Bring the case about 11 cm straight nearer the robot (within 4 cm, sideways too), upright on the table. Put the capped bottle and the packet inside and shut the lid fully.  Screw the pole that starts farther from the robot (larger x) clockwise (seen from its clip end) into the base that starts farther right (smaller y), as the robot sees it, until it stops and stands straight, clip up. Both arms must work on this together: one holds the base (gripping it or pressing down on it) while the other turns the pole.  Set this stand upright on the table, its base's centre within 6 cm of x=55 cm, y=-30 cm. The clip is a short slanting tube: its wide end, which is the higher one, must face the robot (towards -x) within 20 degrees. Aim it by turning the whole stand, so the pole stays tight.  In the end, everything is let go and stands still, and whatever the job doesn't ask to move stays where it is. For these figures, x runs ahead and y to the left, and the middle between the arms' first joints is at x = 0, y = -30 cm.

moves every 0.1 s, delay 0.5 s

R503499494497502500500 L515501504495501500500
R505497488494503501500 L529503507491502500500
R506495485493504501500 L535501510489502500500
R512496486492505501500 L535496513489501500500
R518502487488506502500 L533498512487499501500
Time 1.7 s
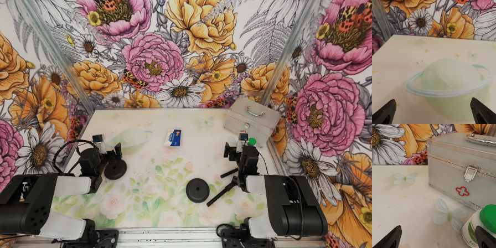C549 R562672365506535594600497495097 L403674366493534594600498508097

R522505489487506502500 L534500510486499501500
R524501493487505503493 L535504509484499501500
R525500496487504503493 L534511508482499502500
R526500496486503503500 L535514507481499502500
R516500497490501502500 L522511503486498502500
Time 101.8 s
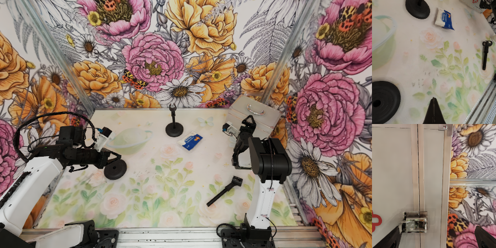C549 R582662393544495590496400497096 L429652335562569537575461446000

R501490500504500500500
R501491500504500500500
R501493500503500500500
R501495501
R500498501
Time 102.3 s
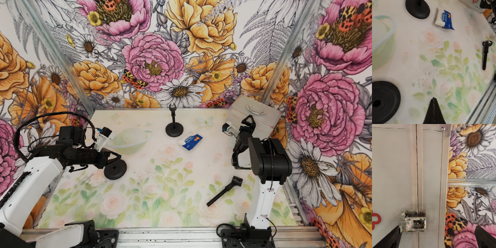C549 R582661392545495589495400497096 L429652335562569537575461446000

hold
R500498501
R500498501
R500498501
R500498501
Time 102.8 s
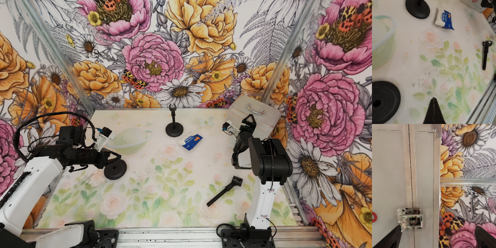C549 R582659392545493589495400495096 L429652335562569537575461446000

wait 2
R499498501
R500498501
R499505501496500503500
R498511501490500505500
R490511491490500505500
R483512480491500504500
R478513475492499505500
R479527474487499507500
R490540484480499512500
R497545493474499517500
R502547500470498520494
R502548505469496522494
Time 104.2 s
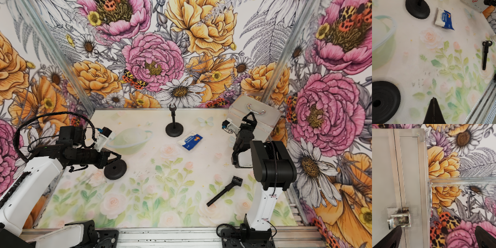C549 R578650389544490589498401490097 L429652335562569537575461446000

R501551507467495524487
R503557506465494525490
R502559505464494526485
R501558504464493526490
R501558503465493527485
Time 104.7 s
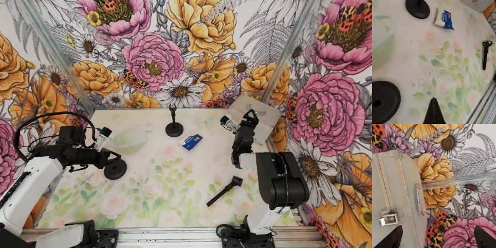C549 R575642388541499591516402491091 L429652335562569537575461446000

R500557501465493527490
R500559501465493528485
R499563502464493529490
R497573497465494523485
R493580490468495516490
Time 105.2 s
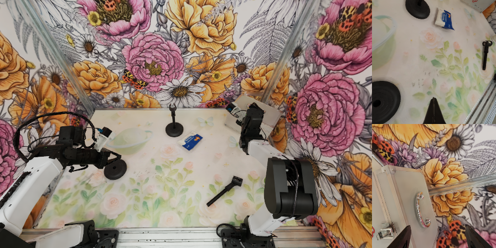C549 R578638395532521592542409506068 L429652335562569537575461446000

R490581484471496511494
R492574486474497508500
R497567493473497514500
R501562499471496520500
R506552504470496524490
